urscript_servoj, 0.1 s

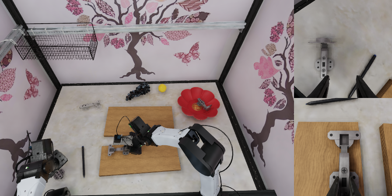R joints 47 109 63 -12 -26 -38, 245 63 50, 0 65 -76, 100 3 3, 16. L joints 13 40 31 -55 -7 -35, 167 366 102, 41 23 -88, 73 -66 17, 42. Camera -115 -47 891, 63 -1 -77, -2 -100 -1
servoj([0.8126, 1.8937, 1.0941, -0.2101, -0.4574, -0.6650]) # right
rq_move(212) # right
servoj([0.2286, 0.6911, 0.5420, -0.9527, -0.1169, -0.6166]) # left
rq_move(140) # left

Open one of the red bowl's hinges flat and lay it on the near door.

servoj([0.8176, 1.9215, 1.0874, -0.1512, -0.4889, -0.6590]) # right
rq_move(255) # right
servoj([0.3068, 0.7284, 0.5383, -1.0577, -0.1383, -0.5216]) # left
rq_move(141) # left
